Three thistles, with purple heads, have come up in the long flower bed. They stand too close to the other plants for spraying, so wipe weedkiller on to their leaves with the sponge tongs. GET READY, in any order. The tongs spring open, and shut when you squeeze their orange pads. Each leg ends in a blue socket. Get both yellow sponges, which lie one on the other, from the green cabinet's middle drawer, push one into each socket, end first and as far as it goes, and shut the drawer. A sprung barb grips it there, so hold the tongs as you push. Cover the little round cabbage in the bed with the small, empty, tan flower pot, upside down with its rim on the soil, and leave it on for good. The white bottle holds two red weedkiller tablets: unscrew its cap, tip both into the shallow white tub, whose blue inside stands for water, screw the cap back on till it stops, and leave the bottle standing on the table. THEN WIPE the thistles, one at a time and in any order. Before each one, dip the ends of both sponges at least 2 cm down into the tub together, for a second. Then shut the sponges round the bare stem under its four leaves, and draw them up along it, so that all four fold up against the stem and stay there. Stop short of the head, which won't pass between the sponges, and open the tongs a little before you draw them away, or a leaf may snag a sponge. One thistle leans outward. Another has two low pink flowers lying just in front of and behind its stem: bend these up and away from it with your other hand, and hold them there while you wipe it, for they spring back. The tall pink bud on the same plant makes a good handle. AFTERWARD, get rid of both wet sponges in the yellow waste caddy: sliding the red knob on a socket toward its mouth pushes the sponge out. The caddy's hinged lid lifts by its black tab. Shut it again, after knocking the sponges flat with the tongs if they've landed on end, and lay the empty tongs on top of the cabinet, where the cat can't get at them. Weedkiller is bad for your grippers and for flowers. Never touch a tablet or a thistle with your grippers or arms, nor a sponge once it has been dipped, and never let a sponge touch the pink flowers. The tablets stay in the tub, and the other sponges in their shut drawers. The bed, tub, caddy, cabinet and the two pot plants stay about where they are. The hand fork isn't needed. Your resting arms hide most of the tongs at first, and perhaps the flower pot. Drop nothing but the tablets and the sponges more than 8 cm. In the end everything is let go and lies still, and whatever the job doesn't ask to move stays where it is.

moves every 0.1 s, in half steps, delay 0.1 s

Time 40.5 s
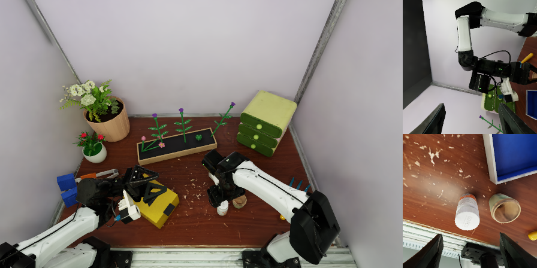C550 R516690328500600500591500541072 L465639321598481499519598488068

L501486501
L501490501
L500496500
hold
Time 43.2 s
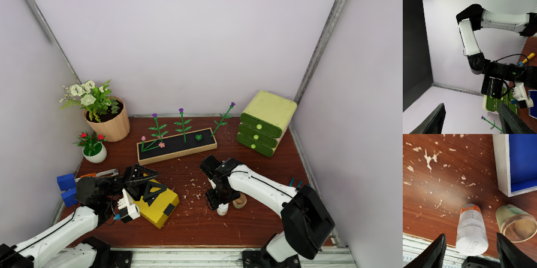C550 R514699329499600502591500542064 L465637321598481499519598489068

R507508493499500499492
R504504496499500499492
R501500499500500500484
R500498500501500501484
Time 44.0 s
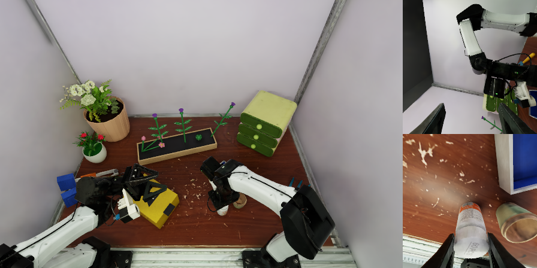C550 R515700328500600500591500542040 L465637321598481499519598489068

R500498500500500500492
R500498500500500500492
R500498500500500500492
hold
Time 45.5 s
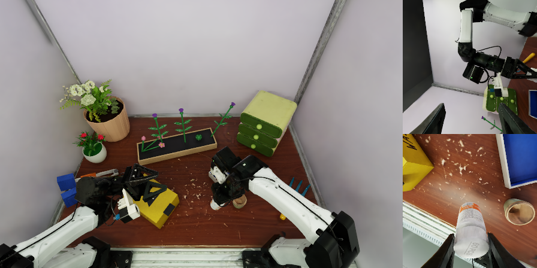C550 R510679326468595507588527539040 L465637321598481499519598489068

R451418495513490560490
R451420495513488560490
R449420496516486560490
R449418496518482560490
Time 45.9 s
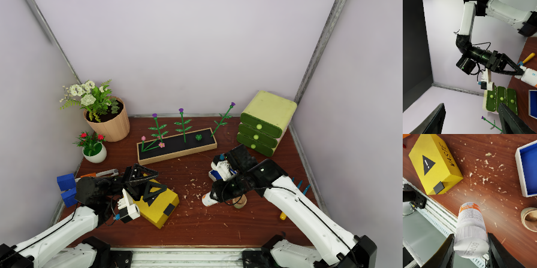C550 R506668324447584511579544542040 L465637321598481499519598489068

R451414497521480560490
R451408497524478560490
R452406499526476559490
R451402497530474557490
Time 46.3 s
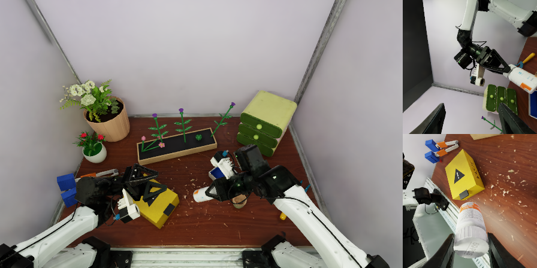C550 R501657323425565512560561551040 L465637321598481499519598489068

R453400498531474556490
R455398496533472555490
R458396496533472555490
R462406498531474547490
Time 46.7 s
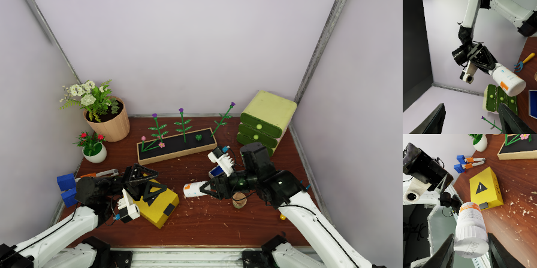C550 R495645322411544510540566564040 L465637321598481499519598489068

R468414495529476542490
R473420495529478536490
R475424494527480535490
R482444495522484526490
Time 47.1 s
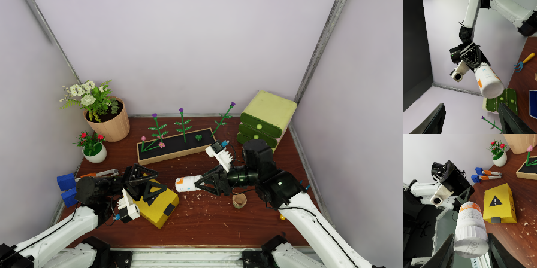C550 R492636322404529505523564574040 L465637321598481499519598489068

R489460497515490519490
R493472498512492513490
R496480498510494510490
R496484498508494509490
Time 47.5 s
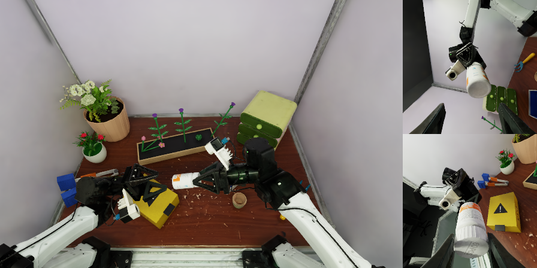C550 R491633321403524504518562576040 L465637321598481499519598489068

R496486498507496507490
R497486500506498506490
R499490501504498504490
R500494500
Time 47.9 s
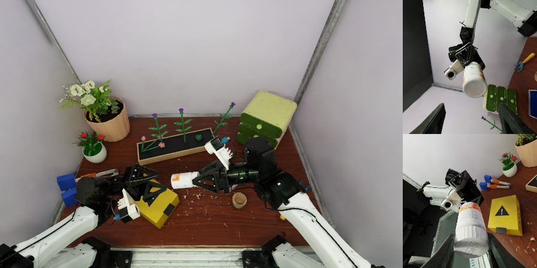C550 R490631321402521502515560579040 L465637321598481499519598489068

hold
hold
hold
hold
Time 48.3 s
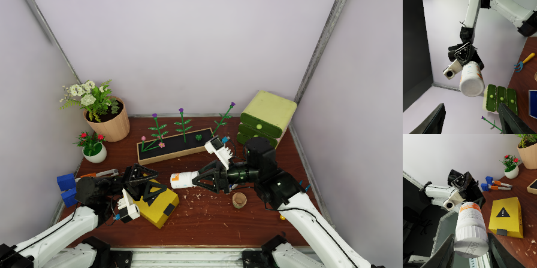C550 R490631321402520502513560579040 L465637321598481499519598489068

L527496499500500500494
L547492500500498500494
L551492504
L545498518499490501495
L540506525496486501495
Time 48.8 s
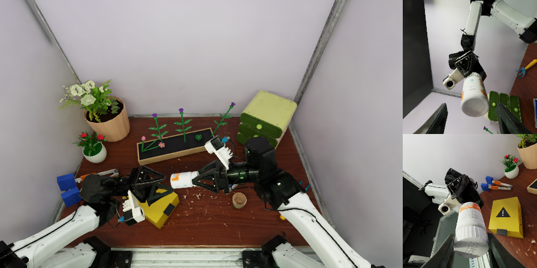C550 R490631321402520502513560579040 L472634318598480494519598490060

L538508525496488501500
L532508522497488503500
L526504522499488501500
L522504517499490501500
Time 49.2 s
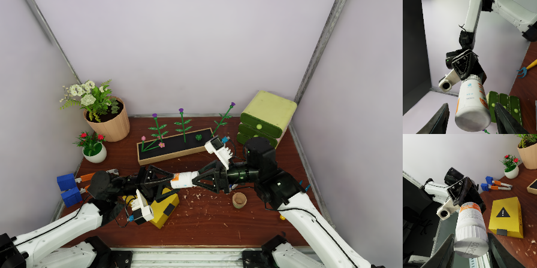C550 R490631321402520502513560579040 L477634319598480496519597489058

L522504517499492501500
L521504516500492503500
L522502515501492501500
L515504513501494501500
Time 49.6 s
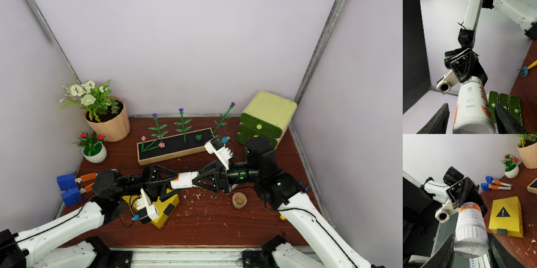C550 R490631321402520501514560579040 L480634319598481498519598489058

L511506514500494500500
L505508514500494500500
L504506510
L503504509
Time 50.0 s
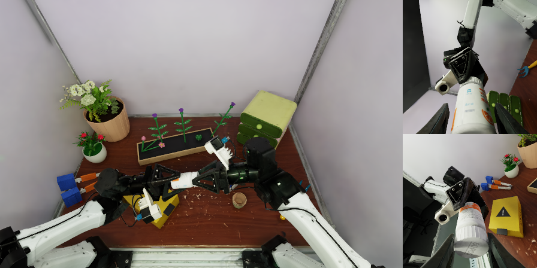C550 R490631321402520501514560579040 L481634320598481498519598488058

L504502507
L503502506
L501502504501498501492
L500500503501498501492
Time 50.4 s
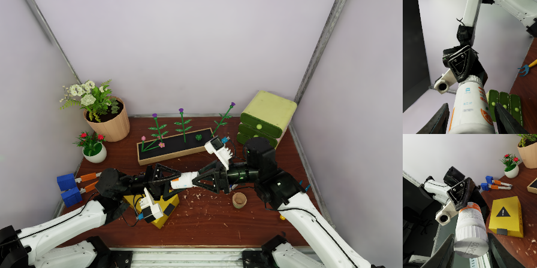C550 R490631321402520501514560579040 L481635321598481500519598489054

L500500500500500500484
L500500500500500500484
L500500500500500500484
L500502500499500501484
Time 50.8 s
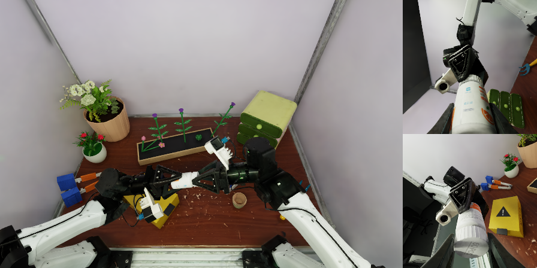C550 R490631321402520501514560579040 L481634321598481500519598490042

L500500500499500501492
L500500500499500501492
L500500500499500501492
hold
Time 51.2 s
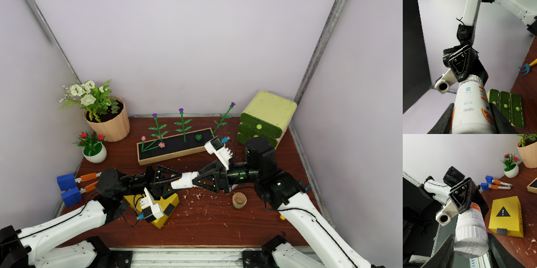C550 R490631321402520502514560579040 L481634321598481500519598490042

hold
hold
R500498500531494501490 L500502500470506501490
R500498500561488500490 L500502500442512500490
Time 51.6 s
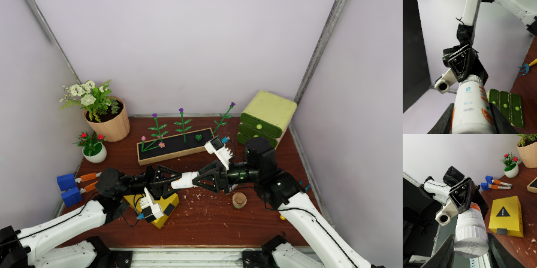C550 R490631321402521502514560579040 L481634321598481500519598489042

R500500500586482498490 L500500500414518499490
R501498501602480500490 L499500499400522499490
R501498501609478498490 L499500499394524499490
R501498501610478500490 L497500497391524499490
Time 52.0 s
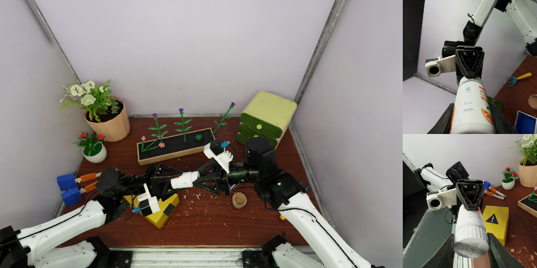C550 R490631321402520501506523597040 L481634321598482501516584449042

R501498501612478498490 L497500497391524499490
R503498500610478500490 L496500496391524499490
R503498500612476498490 L494500497393526498490
R503500500612476498490 L494500494393526498490
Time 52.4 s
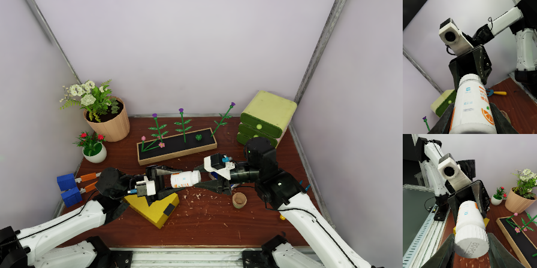C550 R491631321402520502496472596040 L481634322598482501510548413042

R500502497610474497490 L496502493391526499490
R500502497609474498490 L497502491393528498490
R503502497579480499490 L495504491421520498490
R504500496550486500490 L492504491452516499490
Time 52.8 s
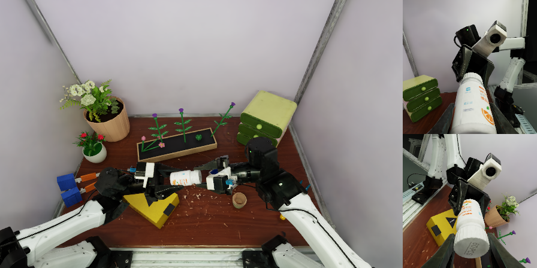C550 R491631321402521502487434574040 L481634322598481502503505400042

R503500494526492498490 L492504491476510498490
R502502493513494499490 L493504490489508500490
R502502496506496500490 L495504489496506498490
R502500496 L495504489
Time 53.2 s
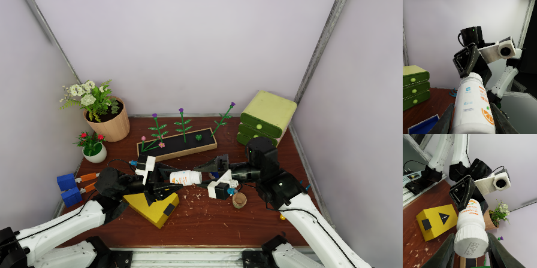C550 R492631321402521501485423562040 L481634322598481501499489401042

R500502494 L495504489
R502500496 L495504489
R502500496 L496504490
L497504491
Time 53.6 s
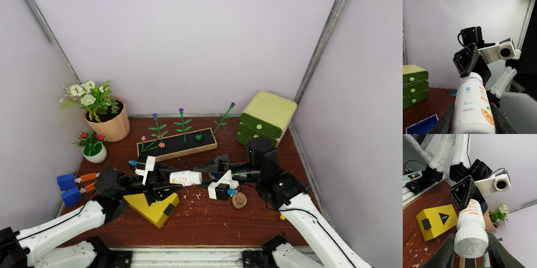C550 R492631321402521500484422561040 L480634322598481501499488401042

L497502494
L499502496
hold
hold
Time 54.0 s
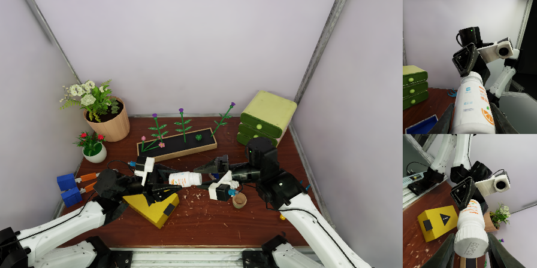C550 R492632320402521499483423561040 L480634321598480500498489401042

hold
R513498502 L492502497
R524496502 L484504498
R537492501 L475506497499498501490
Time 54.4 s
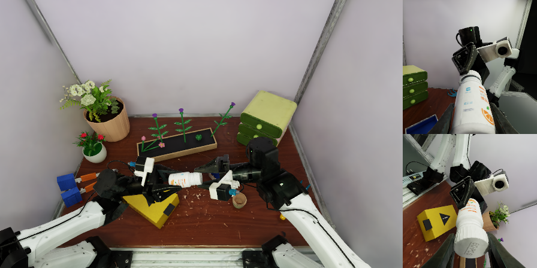C550 R493631322402521502485422561040 L479635320598481498496489401042

R543488490 L467504501499490499490
R544482483500492500490 L481514507494474497490
R544476474501488501490 L498528516487460498490
R528482471499486501490 L522550543483446502490
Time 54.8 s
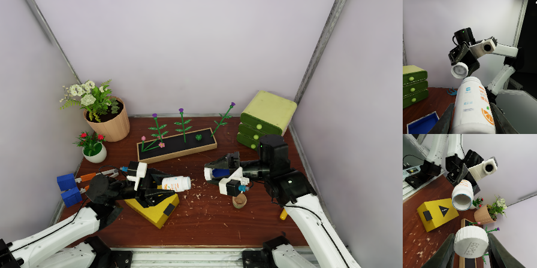C550 R501630324403522506487422561040 L475636317598479502500490401042

R512490472497486503490 L534566564484438507490
R499498476496486501490 L527560574488444508490
R496496482496490501490 L528562581491444511490
R496494484497492503490 L532556580497446511490
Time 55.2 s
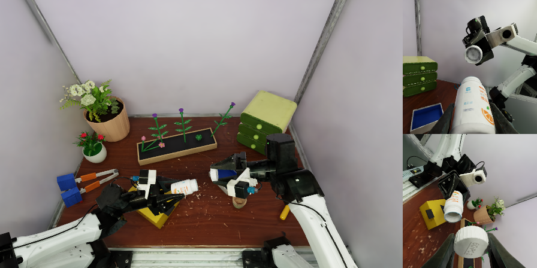C550 R504630322402522504485422560040 L481646321596485522519483403042

R496490487497492503490 L538554577500448511490
R496490490499494501490 L541550574503450511490
R496494493 L541536577508450509490
R497498494 L543524577511452506490
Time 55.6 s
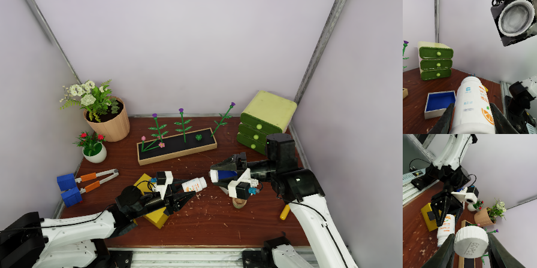C550 R503628321402521502484422560040 L489661328592497539537482409042

L531500564513462502490
L530498563514464500490
L535504563513466502490
L551520568511466506490
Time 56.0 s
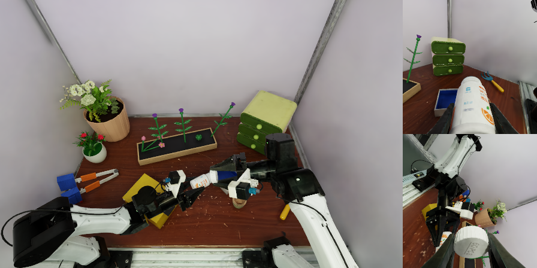C550 R503628320402521501484422561040 L495666336586500550550487414042

L537518556510472507490
L534518556511472506490
L537518559511472506490
L551532565511472509490
